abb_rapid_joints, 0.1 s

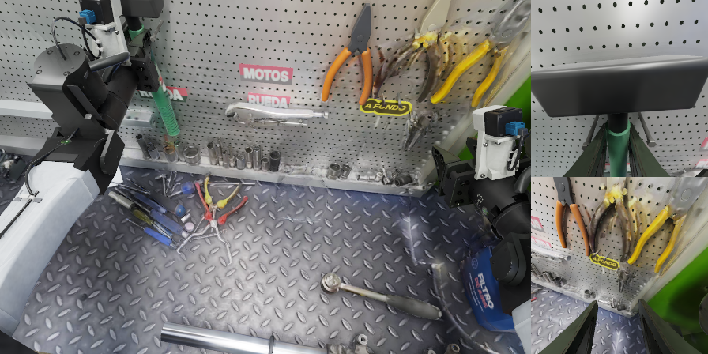R joints -15 87 75 -6 -27 -20, 475 -279 333, 94 21 -27, 27 -94 20, 54. L joints 3 104 92 17 3 3, 577 254 416, 100 0 9, 1 -100 -6, 27. Camera 131 -21 724, 54 7 -84, 13 -99 0
T_ROB_R: MoveAbsJ [-15.0,86.8,75.0,-6.0,-26.6,-20.3], vmax, fine, tool0;
T_ROB_R: g_MoveTo 53.6;
T_ROB_L: MoveAbsJ [3.3,103.9,92.2,17.2,3.3,3.0], vmax, fine, tool0;
T_ROB_L: g_MoveTo 26.9;

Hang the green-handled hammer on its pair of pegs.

T_ROB_R: MoveAbsJ [-15.3,84.9,75.0,-13.5,-30.6,-30.4], vmax, fine, tool0;
T_ROB_R: g_MoveTo 49.9;
T_ROB_L: MoveAbsJ [3.1,105.7,90.9,17.0,2.7,3.1], vmax, fine, tool0;
T_ROB_L: g_MoveTo 0.0;
